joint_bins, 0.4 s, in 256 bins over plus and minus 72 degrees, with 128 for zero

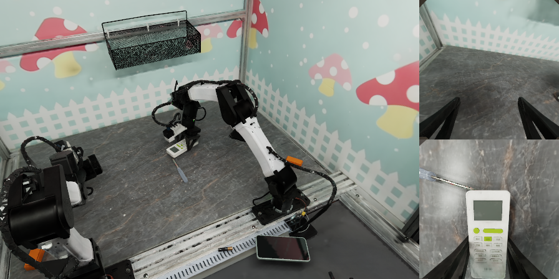R joints 17 140 121 -72 -17 -92, 432 -118 25, -11 27 -96, 94 33 -1, 54. L joints -3 76 22 33 3 -9, 374 280 120, 93 -9 -36, -3 -98 17, 93. Camera -416 156 759, 71 -33 -63, -43 -90 -1

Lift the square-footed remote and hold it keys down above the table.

128 129 141 118 128 128 119 135 116 144 78 167 109 255
